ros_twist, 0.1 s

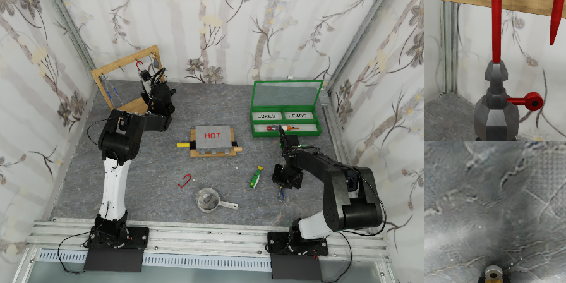R 213 -279 14, 0 0 -100, -32 -95 0, 11. L 587 286 170, 79 61 2, 60 -79 13, 18. Camera -149 -6 903, 53 0 -85, 3 -100 1

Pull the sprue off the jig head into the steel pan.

right_twist: {linear: {x: -0.009, y: 0.000, z: 0.047}, angular: {x: 0.00, y: 0.01, z: -0.42}}
right_gripper: {position: 0.000}
left_twist: {linear: {x: 0.001, y: -0.020, z: -0.069}, angular: {x: -0.01, y: -0.05, z: 0.00}}
left_gripper: {position: 0.000}
